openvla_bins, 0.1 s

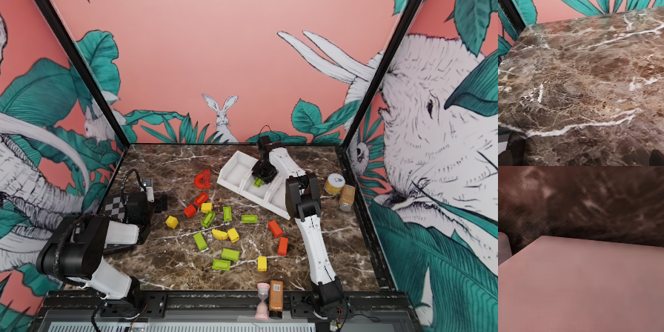R 50 66 1064, -22 53 82, 83 54 -12, 41. L -404 116 940, -21 -42 88, 97 3 25, 91. Camera 887, 1 -63 -77

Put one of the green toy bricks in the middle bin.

128 123 123 131 127 128 128 128 128 128 128 128 128 255
